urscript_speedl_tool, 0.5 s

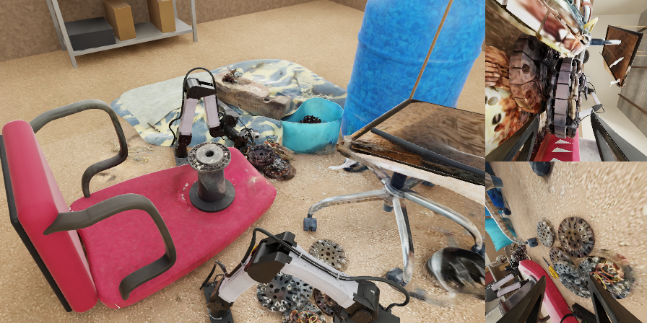R 298 974 547, 12 76 64, -15 65 -74, 58. L 45 1018 1347, 70 16 -70, 13 -99 -10, 69. Camera 1112, 0 63 78, 100 0 0

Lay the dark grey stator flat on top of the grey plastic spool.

speedl(in_tool([0.001, -0.001, -0.001, 0.00, 0.00, 0.00]), a=5) # right
rq_move(96) # right
speedl(in_tool([0.000, 0.000, 0.000, 0.00, 0.00, 0.00]), a=5) # left
rq_move(61) # left
